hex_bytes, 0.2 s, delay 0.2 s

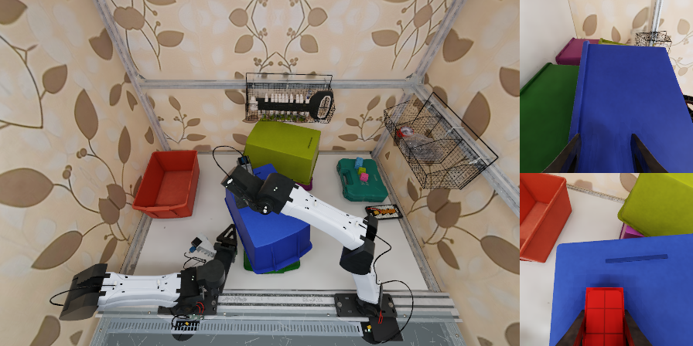R -49 595 429, -23 70 68, 95 -1 32, 31. L -101 707 337, 21 5 98, 8 -100 3, 47. Camera 888, -1 76 65, 100 1 0

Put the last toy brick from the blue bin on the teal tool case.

8DA87A71C7EA7F3800FFF800800800800800800804
